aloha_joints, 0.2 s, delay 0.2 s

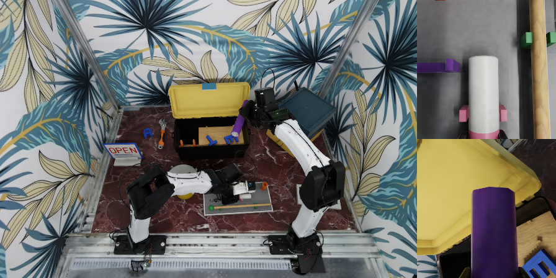R joints 19 101 96 -34 -7 56, 472 -120 254, 67 36 -65, -29 -68 -67, 34. L joints -60 110 66 -20 11 24, 189 -89 28, 3 -48 -88, -100 -6 0, 21. Camera -146 11 974, 56 2 -83, 0 -100 -2
[-1.040, 1.916, 1.152, -0.345, 0.199, 0.417, 0.22, 0.327, 1.763, 1.668, -0.602, -0.114, 0.975, 0.36]

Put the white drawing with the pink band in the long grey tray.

[-1.040, 1.916, 1.152, -0.344, 0.199, 0.415, 0.38, 0.327, 1.763, 1.668, -0.602, -0.114, 0.975, 0.25]
